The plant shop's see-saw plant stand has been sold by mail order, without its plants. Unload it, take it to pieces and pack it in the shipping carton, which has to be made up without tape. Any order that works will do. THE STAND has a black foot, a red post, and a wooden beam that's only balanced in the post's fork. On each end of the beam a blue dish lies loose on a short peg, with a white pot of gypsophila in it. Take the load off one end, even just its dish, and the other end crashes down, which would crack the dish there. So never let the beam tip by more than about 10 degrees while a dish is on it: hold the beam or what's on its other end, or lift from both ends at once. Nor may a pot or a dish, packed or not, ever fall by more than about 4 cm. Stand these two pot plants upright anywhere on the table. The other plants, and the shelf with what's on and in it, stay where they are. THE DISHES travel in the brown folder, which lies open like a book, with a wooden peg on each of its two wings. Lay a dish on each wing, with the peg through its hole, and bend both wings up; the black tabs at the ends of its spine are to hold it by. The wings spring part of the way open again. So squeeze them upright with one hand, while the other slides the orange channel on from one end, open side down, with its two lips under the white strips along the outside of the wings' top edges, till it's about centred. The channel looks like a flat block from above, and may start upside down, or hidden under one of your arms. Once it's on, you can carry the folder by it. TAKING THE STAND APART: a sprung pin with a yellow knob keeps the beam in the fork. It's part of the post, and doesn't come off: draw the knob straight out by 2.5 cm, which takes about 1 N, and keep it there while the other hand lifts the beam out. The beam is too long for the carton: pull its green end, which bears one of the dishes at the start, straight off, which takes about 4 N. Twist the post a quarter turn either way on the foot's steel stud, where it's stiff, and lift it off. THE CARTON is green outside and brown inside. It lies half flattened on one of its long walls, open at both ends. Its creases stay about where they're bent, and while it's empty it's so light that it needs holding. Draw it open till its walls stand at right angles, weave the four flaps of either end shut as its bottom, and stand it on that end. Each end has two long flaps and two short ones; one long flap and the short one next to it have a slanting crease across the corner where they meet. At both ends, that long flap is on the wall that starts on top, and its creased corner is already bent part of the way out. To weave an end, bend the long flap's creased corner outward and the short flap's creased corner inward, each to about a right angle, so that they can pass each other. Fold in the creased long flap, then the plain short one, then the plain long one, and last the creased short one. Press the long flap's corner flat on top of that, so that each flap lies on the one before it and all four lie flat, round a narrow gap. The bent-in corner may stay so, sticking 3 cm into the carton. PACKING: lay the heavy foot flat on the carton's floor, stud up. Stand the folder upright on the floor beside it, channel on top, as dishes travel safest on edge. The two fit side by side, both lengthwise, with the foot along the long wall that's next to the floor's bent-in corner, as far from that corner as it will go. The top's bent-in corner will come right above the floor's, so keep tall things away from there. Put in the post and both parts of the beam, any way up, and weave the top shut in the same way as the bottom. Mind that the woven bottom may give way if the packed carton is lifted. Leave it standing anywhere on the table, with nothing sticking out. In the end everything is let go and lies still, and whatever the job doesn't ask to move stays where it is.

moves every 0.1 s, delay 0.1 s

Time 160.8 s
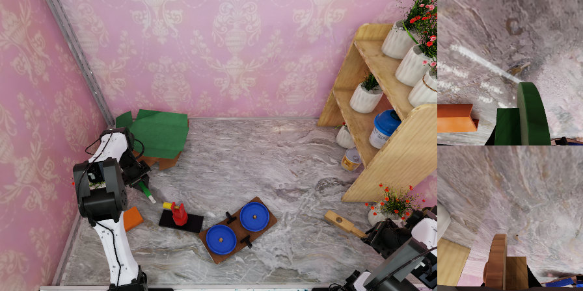C551 R617709324477592533430508429017 L432713370520596482577496564017

R488512490494501508490 L501511486492500500490
R487514490494501509490 L502512485491500500490
R486515489494501509490 L502513484491500500490
R486513490494501509490 L502512484491500500490
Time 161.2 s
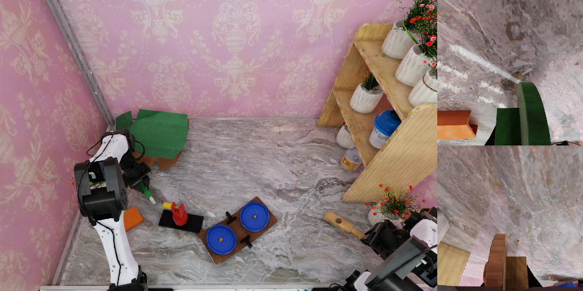C551 R617712324478592533430508429017 L432716370519596482577496564017

R486510490494501509490 L502509484491500500490
R486507490494501509490 L502507485491500500490
R485506490494501509490 L502505485492500500490
R485506489494501509490 L502504484491500499490
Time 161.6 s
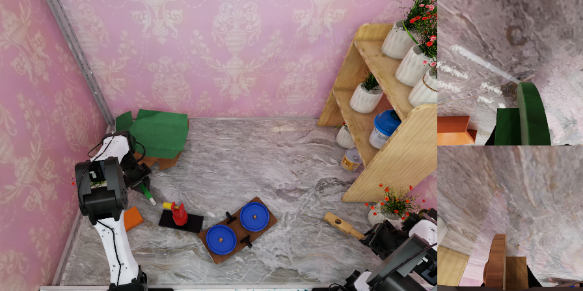C551 R618713324478592533430509429017 L432717370519597482577496564017

R484506489494500510490 L502504484491500499490
R484506488494500510490 L502503483491500499490
R484506489494500510490 L502503483491500499490
R484505489494501509490 L502503484491500499490
R484505489494501509490 L502503484491500499490
R484505489494500509490 L502503483491500499490
R484505489494500509490 L502503484491500499490
R485505489494500509490 L502503484491500499490
R485505489494501509490 L503503483491499499490
R485505489494501509490 L502503484491499499490
R484505489494501510490 L502503484491499500490
R484505489494500510490 L502503483491499500490
R484505488494500510490 L502503483491499500490
R484505489494500510490 L502503483491500499490
R484505489494501510490 L502503483491500499490
R484504489494500509490 L502502484491499499490
R484504489494500509490 L502502484491499500490
R484504489494500509490 L502502484491499500490
R484505489494501509490 L502502484491499499490
R484505489494501509490 L502502484491500499490
R485504489494500509490 L502502484491500499490
R485504489494500509490 L502502484491499500490
